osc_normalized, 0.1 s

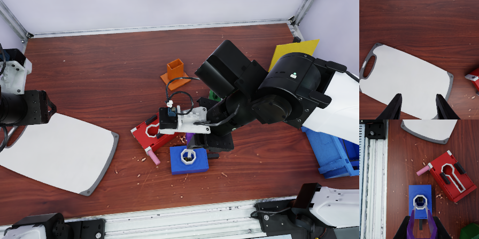R 171 -32 188, 0 51 -86, 100 -1 0, 27. L 273 307 197, 47 -1 -88, 0 -100 1, 47. Camera 10 11 617, 44 -5 -90, -9 -100 0

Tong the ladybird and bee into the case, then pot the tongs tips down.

[-0.001, 0.001, -0.020, 0.002, 0.001, 0.004, 0.47, 0.000, 0.000, 0.000, 0.000, 0.000, 0.000, 0.01]
